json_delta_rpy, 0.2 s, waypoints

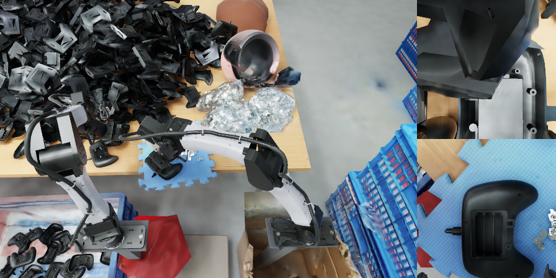R 243 162 90, 21 28 -94, 76 -65 -2, 84. L 380 374 40, 31 -22 -92, -14 -97 19, 84. Camera -192 21 886, 55 -2 -84, -2 -100 1

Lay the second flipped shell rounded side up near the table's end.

{"right": {"position": {"x": -0.5, "y": -0.7, "z": -3.0}, "rotation": {"roll": -1.0, "pitch": 0.8, "yaw": 0.0}}, "left": {"position": {"x": -2.1, "y": -8.2, "z": -2.5}, "rotation": {"roll": -0.9, "pitch": 0.6, "yaw": -1.3}}}
